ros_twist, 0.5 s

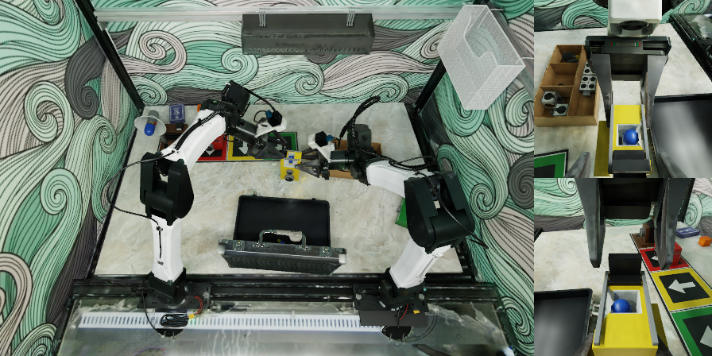R 365 -55 166, 13 97 -23, 99 -13 -1, 34. L 379 4 207, -14 -86 -48, -99 15 1, 46. Camera -136 26 888, 52 2 -85, 1 -100 -2

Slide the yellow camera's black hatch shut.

right_twist: {linear: {x: 0.000, y: 0.000, z: 0.000}, angular: {x: 0.00, y: 0.00, z: 0.00}}
right_gripper: {position: 0.018}
left_twist: {linear: {x: 0.000, y: -0.001, z: -0.001}, angular: {x: 0.00, y: 0.00, z: 0.00}}
left_gripper: {position: 0.047}
